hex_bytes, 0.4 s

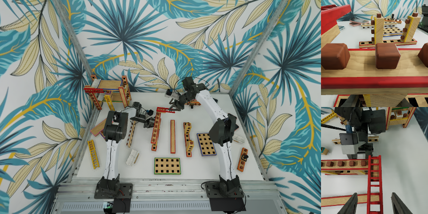R 77 704 569, -70 71 5, 12 4 99, 53. L -8 833 520, 95 27 -13, -14 -1 -99, 43. Camera 896, 1 78 62, 100 -2 0

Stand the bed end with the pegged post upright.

73B82E70876475D8F66EF8D08187DA7EA7F57B5FFF
